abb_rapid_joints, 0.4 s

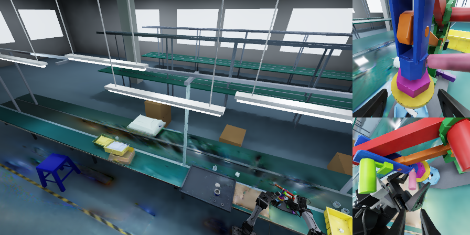R joints -4 65 48 -28 -20 35, 328 -158 192, 69 30 -66, -25 -75 -61, 23. L joints -30 122 54 57 30 6, 411 -133 108, 48 -86 -17, -87 -49 -2, 77. Camera -861 589 1754, 80 25 -54, 30 -95 0
T_ROB_R: MoveAbsJ [-3.9,64.5,48.3,-28.1,-19.5,34.6], vmax, fine, tool0;
T_ROB_R: g_MoveTo 23.2;
T_ROB_L: MoveAbsJ [-30.1,121.6,54.3,57.3,30.1,5.7], vmax, fine, tool0;
T_ROB_L: g_MoveTo 77.4;

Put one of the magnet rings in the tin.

T_ROB_L: MoveAbsJ [-27.0,115.2,46.8,59.3,33.9,6.7], vmax, fine, tool0;
T_ROB_L: g_MoveTo 77.8;
